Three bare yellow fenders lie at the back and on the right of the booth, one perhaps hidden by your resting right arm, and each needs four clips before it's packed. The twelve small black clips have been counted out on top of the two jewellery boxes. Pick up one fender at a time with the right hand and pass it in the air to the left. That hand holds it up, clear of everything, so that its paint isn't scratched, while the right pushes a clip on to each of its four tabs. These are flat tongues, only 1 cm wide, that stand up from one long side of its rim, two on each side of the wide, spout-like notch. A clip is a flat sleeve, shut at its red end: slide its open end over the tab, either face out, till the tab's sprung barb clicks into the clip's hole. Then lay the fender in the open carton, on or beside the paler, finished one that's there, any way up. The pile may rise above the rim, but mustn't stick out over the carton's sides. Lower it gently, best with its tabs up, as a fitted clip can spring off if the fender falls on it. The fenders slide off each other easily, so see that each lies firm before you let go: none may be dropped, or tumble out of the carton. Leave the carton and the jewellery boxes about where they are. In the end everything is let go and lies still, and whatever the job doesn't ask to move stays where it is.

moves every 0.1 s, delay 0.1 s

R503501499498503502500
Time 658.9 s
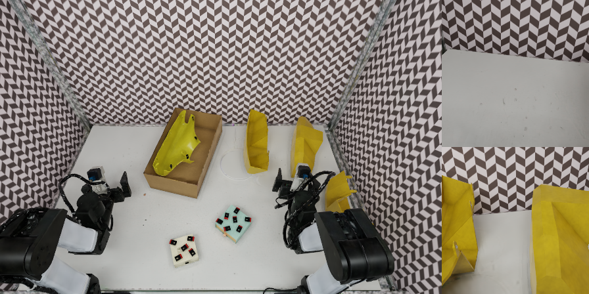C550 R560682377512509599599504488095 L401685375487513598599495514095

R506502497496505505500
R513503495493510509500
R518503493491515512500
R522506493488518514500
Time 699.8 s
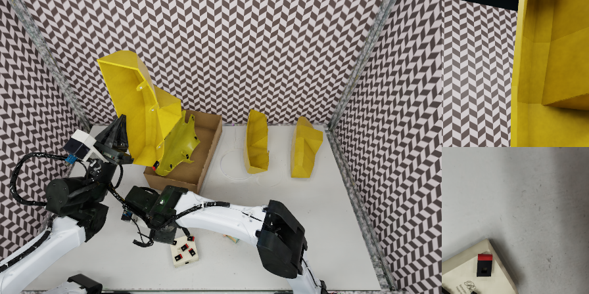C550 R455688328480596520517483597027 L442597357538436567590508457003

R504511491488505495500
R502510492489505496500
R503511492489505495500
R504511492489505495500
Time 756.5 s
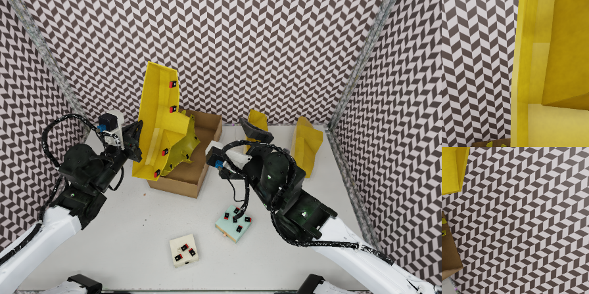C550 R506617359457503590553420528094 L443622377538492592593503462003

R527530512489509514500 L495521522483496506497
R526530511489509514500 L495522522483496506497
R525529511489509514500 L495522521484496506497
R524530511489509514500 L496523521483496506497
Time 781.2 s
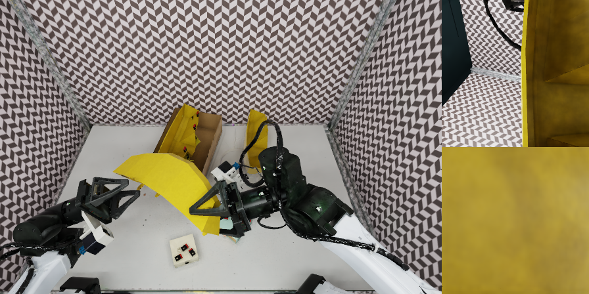C550 R484623305404522480522598500084 L451621323593470521532595498043

L518497508
L516493510500497500500
L513489510503496500500
L509489508504496500500
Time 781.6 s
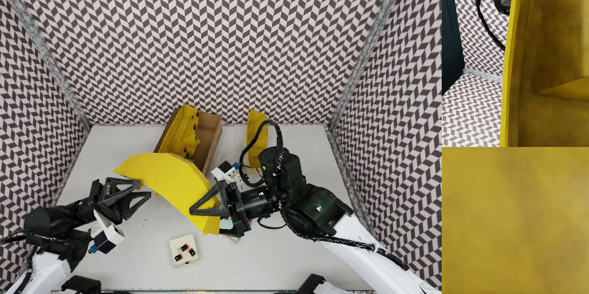C550 R484623305404522480522598500084 L457622324593470522532595494043

L508491506503497500500
L508490504503498500500
L509488502504499500500
L509486502505499500500
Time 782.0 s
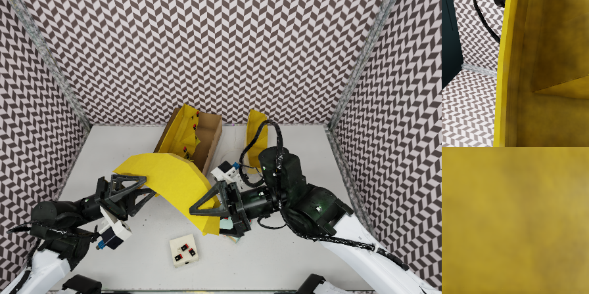C550 R484623305404522480522598500084 L459622326592470524532595494043

L508487501505499500500
L506488500505499500500
L503489499505500499500
L502488498505500499500
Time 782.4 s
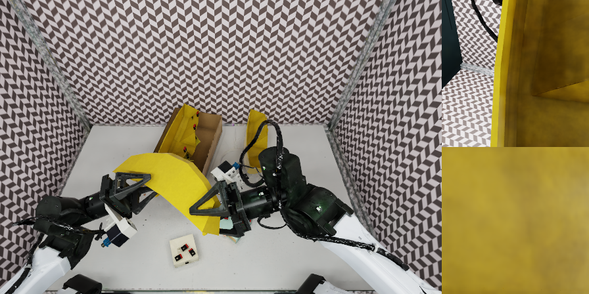C550 R484623305404522480522598500084 L461621327592471525531595494043

L501488497505500499500
L501487495505501499500
L501487495505501499500
L501489495505501499500
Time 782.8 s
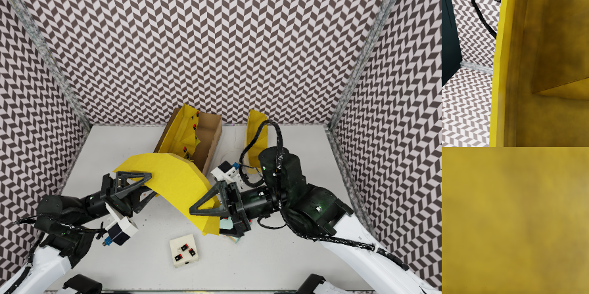C550 R484623305404522480522598500084 L461620327592470525532595495043

L501493496504501500500
L500497498
L500498498
hold
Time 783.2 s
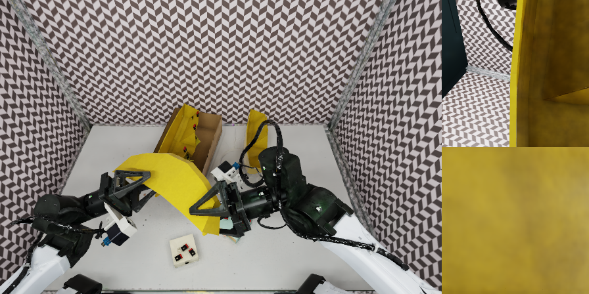C550 R484623305404522480522598500084 L461619327592469524532595498043

hold
hold
L500500499500500500460
L500500499500500500460
L500500499500500500478
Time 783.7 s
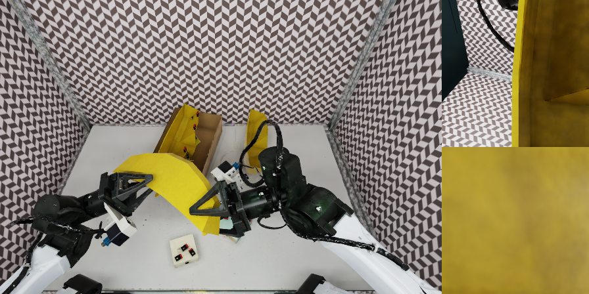C550 R484623305404522480522598501084 L461619327592469524532595498003

hold
hold
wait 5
R500500501499500500514
R500500501500500500511
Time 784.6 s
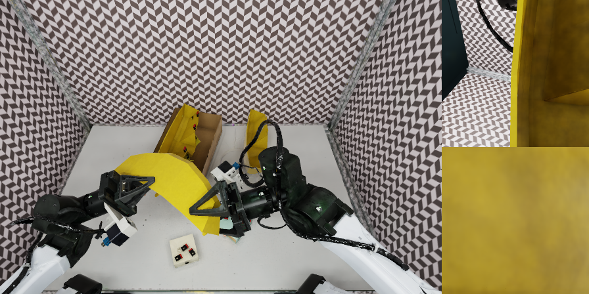C550 R484623305404522480522598501084 L461619327592469524532595498003

R500500500499500500510
hold
R501502500
R501502500
R509500502
R518499504499501499500
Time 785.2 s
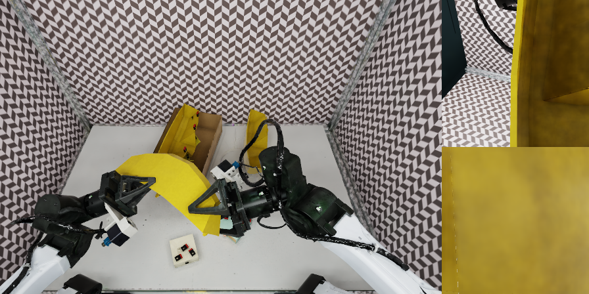C550 R484623305404521480521598502094 L461619327592470524532595497003

R527496505
R533492501
R532490495500497500500
R528493491499495499500
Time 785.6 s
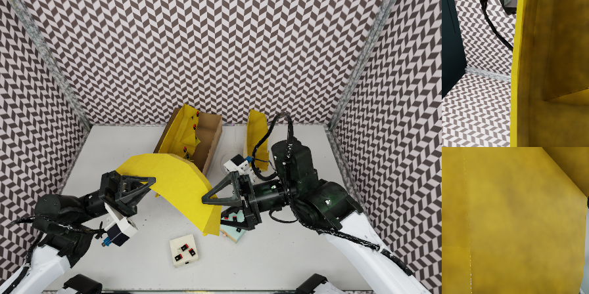C550 R493621311403522486522598502094 L461619327592470524532595497003

R522504487499494495500 L496496505498500496497
R519512486500494492500 L493493509495499493497
R519524482503494486500 L490488513491499486497
R520532481505494482500 L487486518486499482497
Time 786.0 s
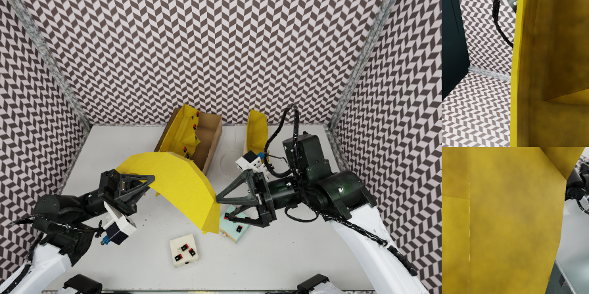C550 R498623310405528483527596505094 L461617328591467524535593494003

R518540480508494478500 L484482520484499478497
R515545482510494476500 L481479521483499476497
R508550489511494474500 L481478520483499475497
R503554493511494473500 L480477517484499474498
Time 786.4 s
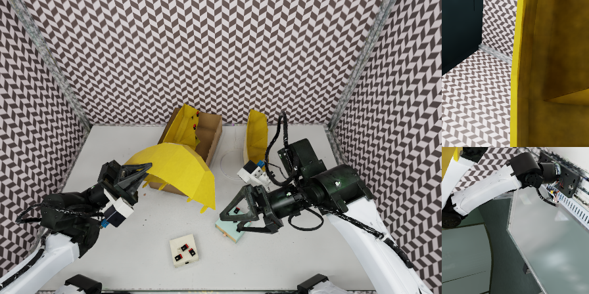C550 R501634306414547480544588518094 L458614336584455532552583479003

R503542498508497479500 L484482512488500480497
R499541506509499481500 L485484513488500481497
R494542510509499481500 L485484514487500481497
R492541510508499482500 L486486514488499482497
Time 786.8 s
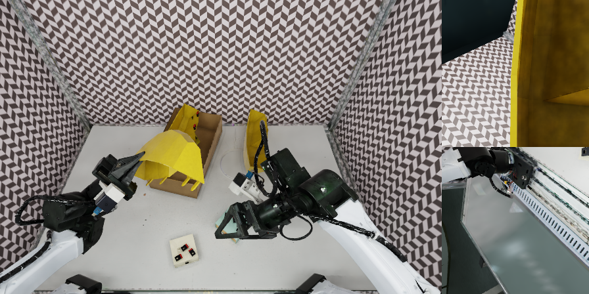C550 R500646304426564480558576529094 L454610340575446539566569470003

R489542513508500482500 L486484514488499482497
R488541516509501482500 L486483514489499482497
R486541515509500483500 L487481514489500482497
R485542516509500482500 L486480515489500481497
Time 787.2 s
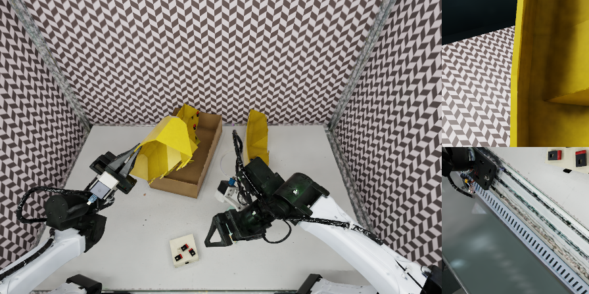C550 R494658307438576482567564539094 L451608345565441547575555464003

R484542516510501482500 L486480514489500481497
R485540515510500483500 L486481514489500482497
R484541516511500483500 L487482515488500482497
R484540516511500482500 L487483517487500482497
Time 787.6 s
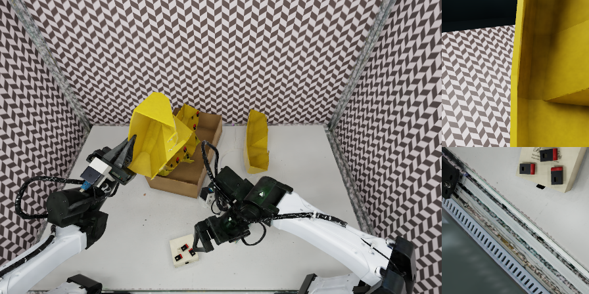C550 R488670310451586487573549548094 L448603349555436554583538460003

R484538515511500483500 L489486517487501483497
R482535516512499483500 L489488518487501483497
R480528517513499485500 L490490517488501484497
R480523517512499487500 L491490515489501486497
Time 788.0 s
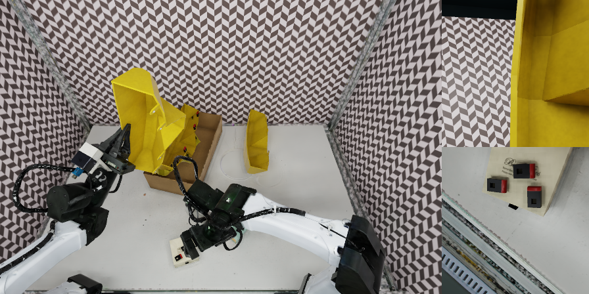C550 R481683312466594493577532555094 L445600354544435562588519457003

R487517514510500490500 L493492511492501489497
R492513512508501491500 L496493506495501493497
R495511510508501491500 L498495503497501496497
R494510509507501491500 L500496501499502497497
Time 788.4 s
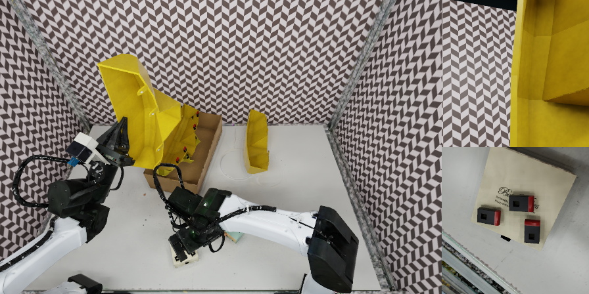C550 R475688315473596499577522560094 L443599357538436567590509457003

R496510507506501492500 L501495499
R498509507505501492500 L501494498
R500507506504501493500 L501493497
R499506506504501493500 L501493497
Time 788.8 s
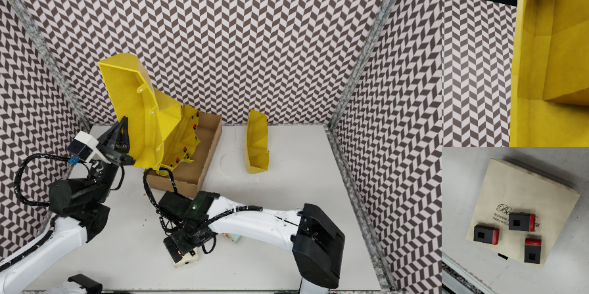C550 R472691316477597502577517562094 L443599357538437567590508457003

R500507505504501493500 L501494497
R500507504504501493500 L501497498
R503505503503501494500 L501499498
R504502503502502495500
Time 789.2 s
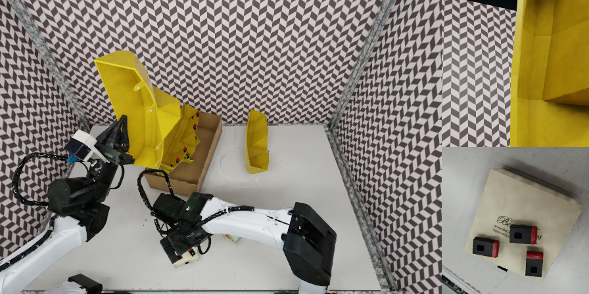C550 R471693317480598504577513563094 L443598357538436567589507456003

R505501503502502495500
R505500503502502495500
R506501503501502495500
R507502502501502495500
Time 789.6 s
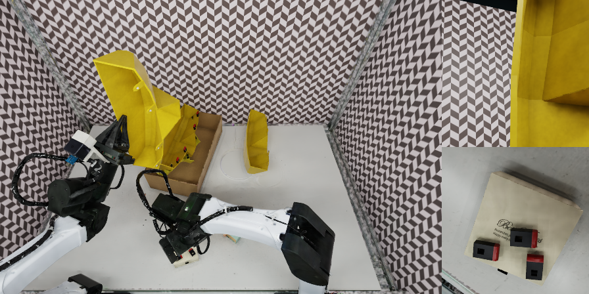C550 R470693318479598505577513563094 L443597357538435566589507456003

R507502501501502495500
R506502500500501496500
R504501500
R502500499
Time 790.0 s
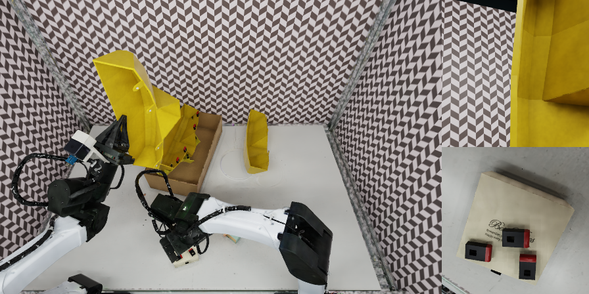C550 R472693318483598506578510562094 L443597357538435566589507456003

hold
hold
hold
hold
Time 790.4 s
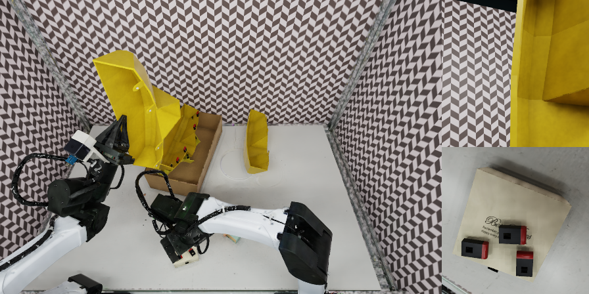C550 R472693318484599506578509562094 L443597357538435566589507456003

R500511500499500498460
R501522500498501495460
R501522500498501495460
R503523499498500494473
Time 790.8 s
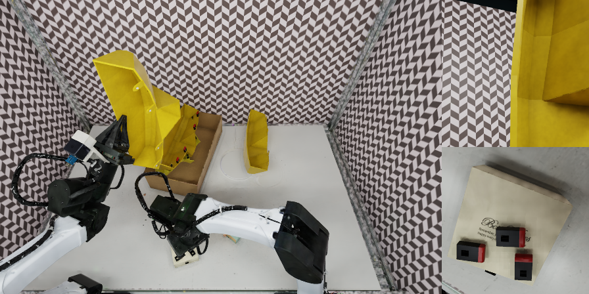C550 R473698318489599504579507561045 L443597357538435566589507456003

R503519499498500495483
R503519499498500495500
R503518499498500496500
R503515499498500496500
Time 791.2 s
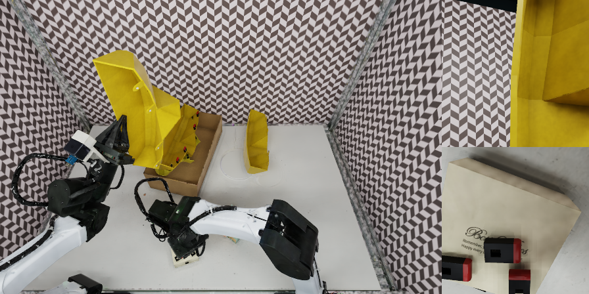C550 R473703317494600502579504561028 L443597357538435566589507456003

R503512499
R503512499499500497500
R503512499499500497500
R504513499498500497500
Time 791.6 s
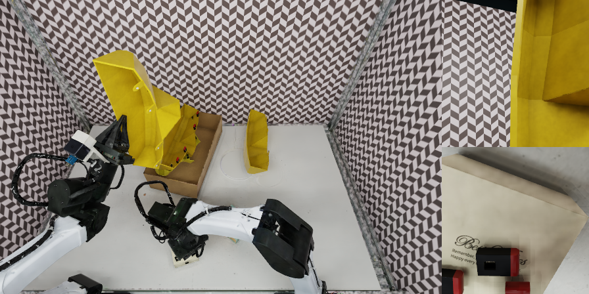C550 R474706317496600501579503561028 L443597357538435566589507456003

R504512499499500497500
R503508500
R502506500
R502505500
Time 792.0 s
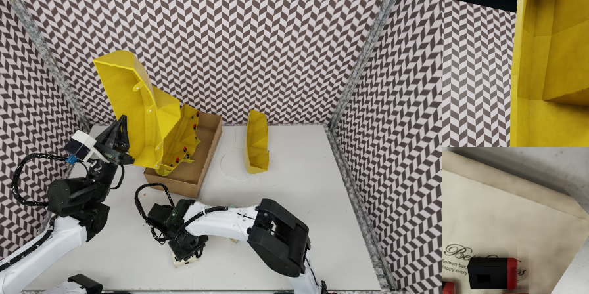C550 R474708317498600500579502561028 L443597357538435566589507456003

R502504500
R502504500
R502504500
R502504500
R503504499
R503503499
R503503499
R503503499
R503503499
R503503499499500499472
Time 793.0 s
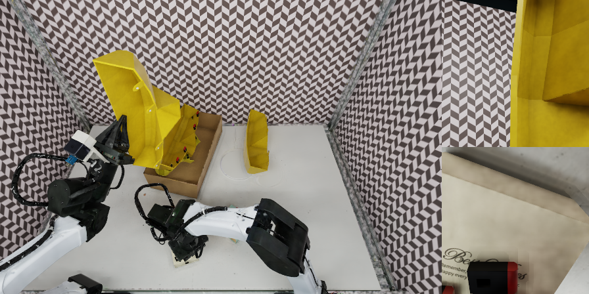C550 R474708317498600500579501561028 L443597357538435566589507456003

R503503499499500499472
R502503498499500499488
R502502499499500499488
R502502499499500499487
R500496500500500501490
R497490501501500503490
R495478502503500507490
R493467502504500510490
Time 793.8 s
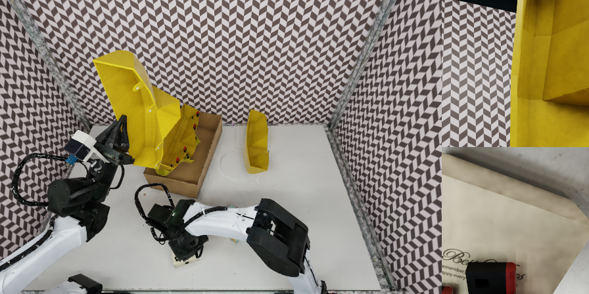C550 R474708317498600501579501561013 L443597357538435566589507456003

R493457503507497510490
R492449505510495509490
R493449507516490507490
R493451508520486505490
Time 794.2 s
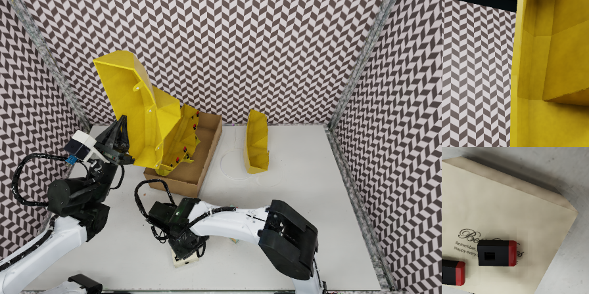C550 R473701318493600507577501563013 L443597357538435566589507456003

R494452510523484504490
R495452513525483504490
R496452515526483505490
R496453515527483505490
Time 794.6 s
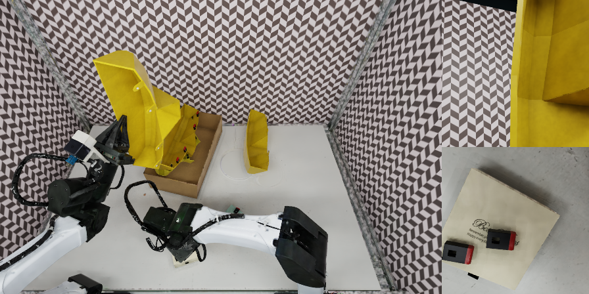C550 R473692319490596525566488574013 L443597357538435566589507456003

R496455515527483504490
R495455514527483504490
R494455515527483505490
R494453515527483505490
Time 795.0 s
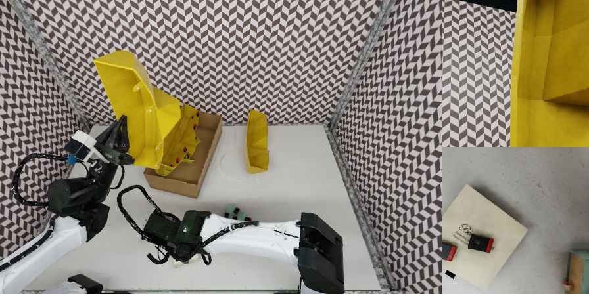C550 R473685322484589543552471580013 L443597357538435566589507456003

R493451515527483506490
R491450514528483507490
R491451514528483507490
R491450513528484507490
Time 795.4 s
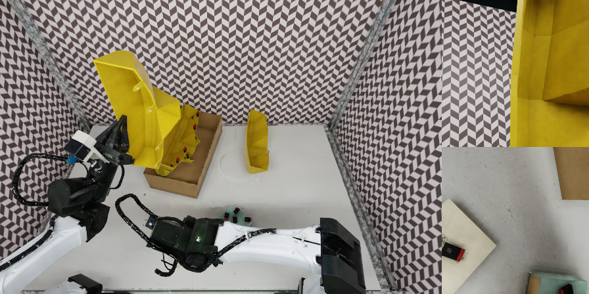C550 R473677324475578558538453580013 L443597357538435566589507456003

R490448513528484507490
R489446512527484508490
R489445512527483508490
R489444512527483508490
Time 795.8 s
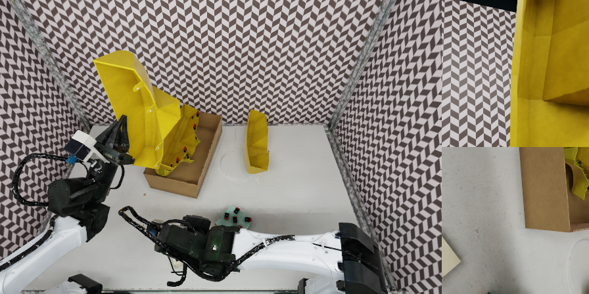C550 R472670327464564568524436573013 L443597357538435566589507456003

R490443512528483509490
R490442512528484509490
R490441511528484510490
R490438511528484510490
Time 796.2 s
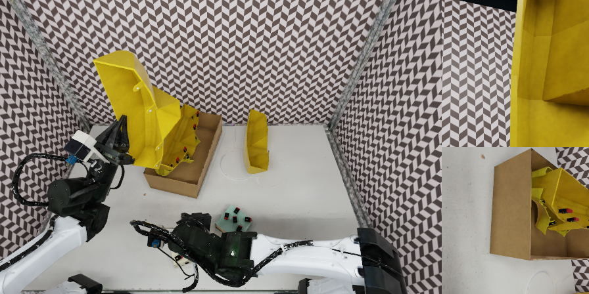C550 R471663329451548573511421560013 L443597357538435566589507456003

R490437509527483511490
R490436507527482511490
R490436505527481511490
R491436503527480511490
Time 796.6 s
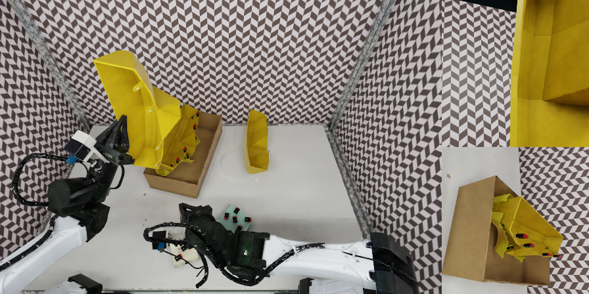C550 R470655333440532573504410543013 L443597357538435566589507456003

R491436501528479510490
R492435499528479511490
R493435497529478511490
R494435496529478511490
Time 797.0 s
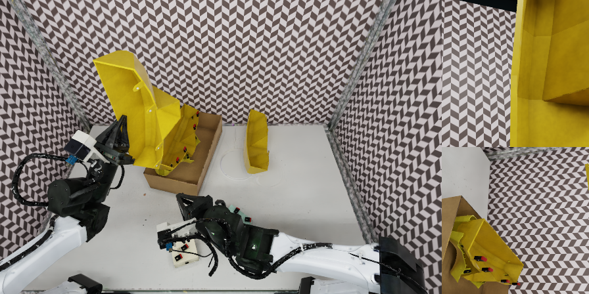C550 R468647336428518567499403524013 L443597357538435566589507456003

R495436494529479510490
R495436492528479510490
R497445489522484510490
R498453488516488510490
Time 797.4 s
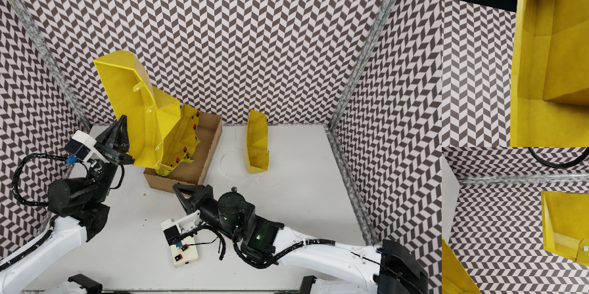C550 R467639337418505556497400505013 L443597357538435566589507456003

R499459488512492509490
R501463491509494509490
R502464493508496509490
R503465494507497509490
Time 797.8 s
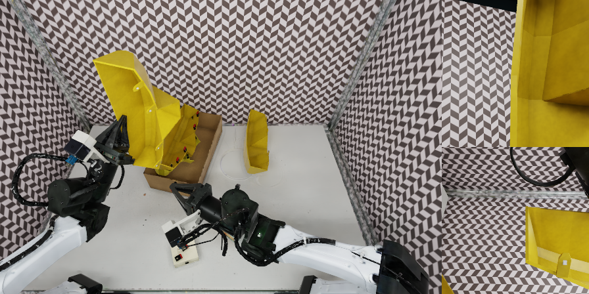C550 R466637335414502551498400500013 L443597357538435566589507456003

R504467496506498509490
R504473498505499507490
R502481499503500505490
R500491500
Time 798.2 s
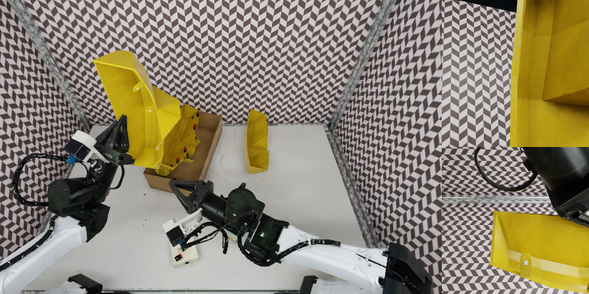C550 R467629334413493550506400495013 L443597357538435566589507456003

hold
R500503501
R500503501
R500503500
R486503499
R476502498
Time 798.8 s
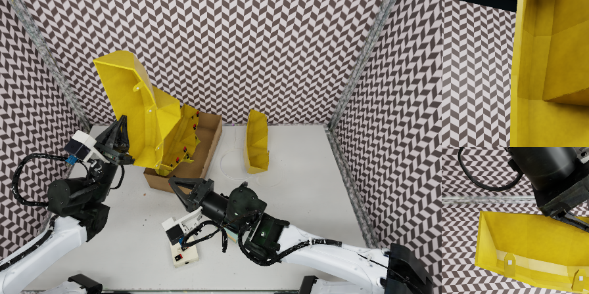C550 R466627334414491550507400494013 L443597357538435566589507456003

R473503499
R476504503
R482502508
R483500509
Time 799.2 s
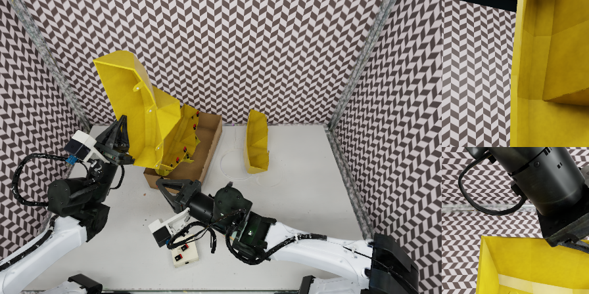C550 R458628334413493548506400495013 L443598357538435566589507456003

R485500508
R489502505
R491503505
R493504507
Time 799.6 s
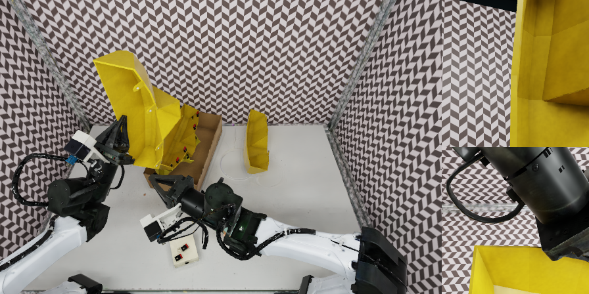C550 R455626336413492549506400495013 L443598357538435566589507456003

R492504508
R492505510
R492504509
R495504508
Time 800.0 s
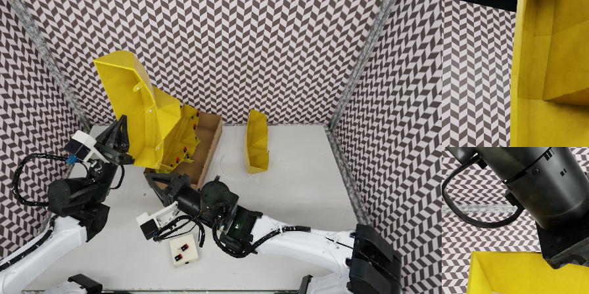C550 R453626337413492549506400495013 L443598357538435566589507456003

R497505506
R498505504
R497505503
R497505503
R497506503
R498505503
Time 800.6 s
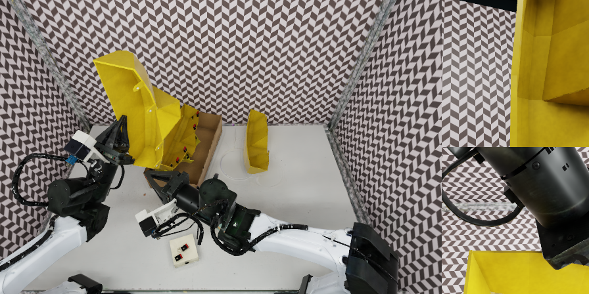C550 R452627338414492550506400495013 L443598357538435566589507456003

R499504502
hold
hold
hold
